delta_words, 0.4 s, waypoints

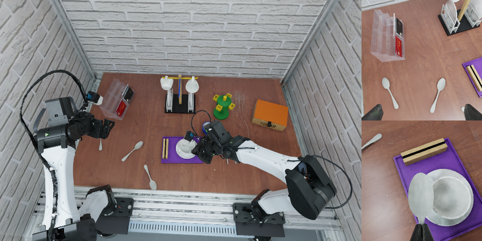R 53 829 368, -59 78 21, 36 2 93, 5. L -300 646 414, 22 70 68, 94 2 -33, 86. Camera 932, -1 84 54, 100 1 0

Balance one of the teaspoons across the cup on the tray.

R left 23 up 11 away 56 tipaway 4 cw 11 tipleft 4 close 5 L right 0
